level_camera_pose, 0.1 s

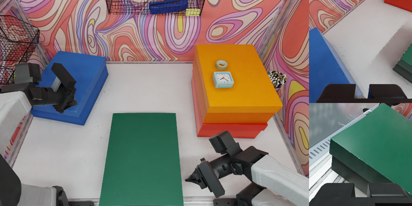R 123 715 207, -80 56 -22, -47 -34 82, 0. L -302 602 451, 47 67 58, 67 16 -73, 0. Camera 768, 0 80 60, 100 -1 0
R531679302420556478453466582000 L425650363547567558567516427000

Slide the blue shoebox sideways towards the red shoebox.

R530678302420556478454465581000 L419649368536565567580516442000
